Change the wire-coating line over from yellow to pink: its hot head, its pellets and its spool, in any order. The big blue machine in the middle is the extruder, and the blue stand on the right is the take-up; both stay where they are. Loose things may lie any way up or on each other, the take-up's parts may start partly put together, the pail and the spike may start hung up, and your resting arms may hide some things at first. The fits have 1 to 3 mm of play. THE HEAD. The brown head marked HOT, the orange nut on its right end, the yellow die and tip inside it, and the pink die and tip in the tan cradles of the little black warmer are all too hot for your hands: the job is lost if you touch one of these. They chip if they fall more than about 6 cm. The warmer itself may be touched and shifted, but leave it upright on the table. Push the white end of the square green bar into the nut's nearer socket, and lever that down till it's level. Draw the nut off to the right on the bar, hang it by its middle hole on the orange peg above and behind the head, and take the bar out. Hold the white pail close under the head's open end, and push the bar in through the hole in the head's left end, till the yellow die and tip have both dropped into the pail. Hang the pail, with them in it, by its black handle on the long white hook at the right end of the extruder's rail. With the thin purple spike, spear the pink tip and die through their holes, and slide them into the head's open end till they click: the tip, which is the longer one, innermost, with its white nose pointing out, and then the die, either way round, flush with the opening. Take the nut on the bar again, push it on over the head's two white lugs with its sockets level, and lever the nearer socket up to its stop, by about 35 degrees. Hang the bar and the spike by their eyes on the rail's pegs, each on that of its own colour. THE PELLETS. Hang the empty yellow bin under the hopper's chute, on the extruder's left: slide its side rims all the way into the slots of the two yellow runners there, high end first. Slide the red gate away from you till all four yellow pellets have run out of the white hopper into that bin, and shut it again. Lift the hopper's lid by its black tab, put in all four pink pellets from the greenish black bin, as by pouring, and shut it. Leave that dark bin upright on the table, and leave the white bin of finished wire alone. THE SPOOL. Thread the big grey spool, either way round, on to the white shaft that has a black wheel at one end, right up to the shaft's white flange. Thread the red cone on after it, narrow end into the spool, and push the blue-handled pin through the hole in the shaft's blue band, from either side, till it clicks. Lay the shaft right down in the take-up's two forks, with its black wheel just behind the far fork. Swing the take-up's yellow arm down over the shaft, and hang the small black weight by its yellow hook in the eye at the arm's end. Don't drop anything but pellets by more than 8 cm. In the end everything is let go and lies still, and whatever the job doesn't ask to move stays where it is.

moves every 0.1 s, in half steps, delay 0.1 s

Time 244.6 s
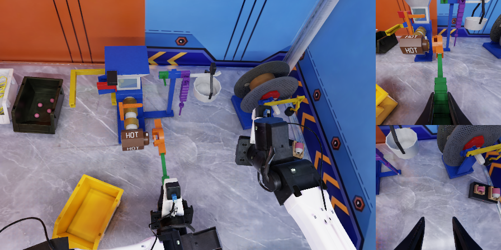C559 R566661333504574567600499495043 L512679307487534593599500514020

L497408582506506492490
L492386586508504491490
L493396565505502493490
L495418544503502495490
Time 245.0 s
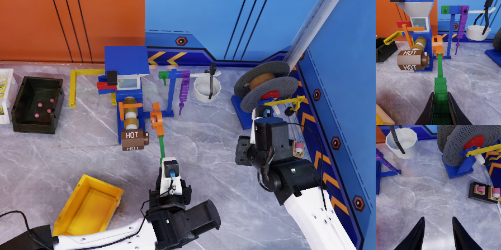C559 R566661333504574567600499495043 L510670321486533593599500515020

L492438528500502497490
L486452517
L485454516497502497490
L488454510
